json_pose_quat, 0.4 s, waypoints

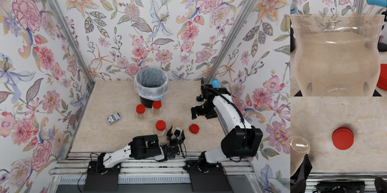R 248 -308 177, 0 0 -100, 1 -100 0, 94. L 221 -177 60, 93 -38 1, -38 -93 2, 72. Camera -141 49 872, 63 0 -77, -1 -100 0
{"right": {"position": [0.248, -0.308, 0.177], "rotation": [0.001, -1.000, -0.007, 0.001], "gripper": 0.094}, "left": {"position": [0.221, -0.177, 0.060], "rotation": [0.144, 0.692, -0.128, 0.695], "gripper": 0.072}}

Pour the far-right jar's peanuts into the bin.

{"right": {"rotation": [0.002, -1.000, -0.007, 0.001], "gripper": 0.095}, "left": {"position": [0.214, -0.170, 0.041], "rotation": [0.131, 0.699, -0.141, 0.689], "gripper": 0.095}}
